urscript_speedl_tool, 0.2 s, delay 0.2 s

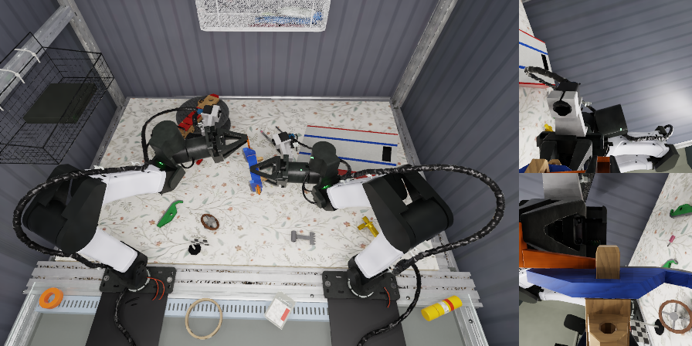R -21 623 434, -100 1 7, 3 95 30, 22. L -49 554 485, 98 -8 19, -2 -96 -29, 9. Camera 818, -1 83 56, 100 1 0

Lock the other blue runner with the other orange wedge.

speedl(in_tool([0.000, 0.000, 0.000, 0.00, 0.00, 0.00]), a=5) # right
rq_move(255) # right
speedl(in_tool([0.003, 0.000, 0.001, 0.00, 0.00, 0.00]), a=5) # left
rq_move(255) # left
